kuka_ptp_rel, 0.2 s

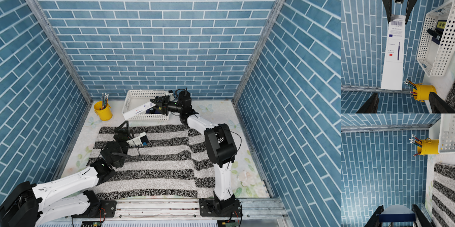R joints 22 117 85 30 -54 89, 463 32 264, 24 97 -2, -2 -1 -100, 41. L joints -45 63 27 34 -39 81, 313 146 247, 100 -9 -3, -4 -13 -99, 71. Camera -125 -60 871, 65 0 -76, 0 -100 0

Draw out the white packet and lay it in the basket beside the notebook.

R: GRIP(30.8)
L: PTP_REL {A1 -1.17, A2 3.52, A3 3.25, A4 0.18, A5 -1.14, A6 2.28}
L: GRIP(70.8)
